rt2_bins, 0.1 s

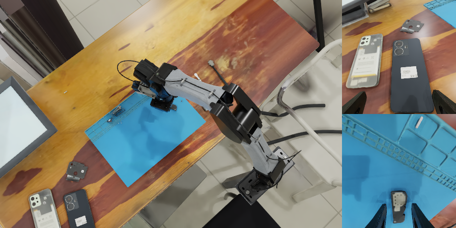R 418 -134 23, 2 0 -100, 49 -87 1, 36. L 243 368 61, 79 -23 -56, -37 -92 -14, 91. Camera 152 61 1090, 20 -17 -97, -65 -76 0

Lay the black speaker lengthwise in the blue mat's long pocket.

0 128 128 128 128 128 128 153 128 127 130 127 130 128 1
